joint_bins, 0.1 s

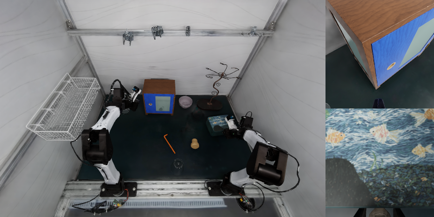R joints -23 85 46 -23 -17 -27, 332 -392 68, 54 8 -84, 15 -99 1, 31. L joints -1 102 82 -22 30 26, 489 217 210, 65 -52 -56, -64 -77 -2, 0. Camera -130 65 883, 64 -1 -77, -1 -100 1

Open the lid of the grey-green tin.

128 128 128 128 128 128 57 128 128 128 128 128 128 0
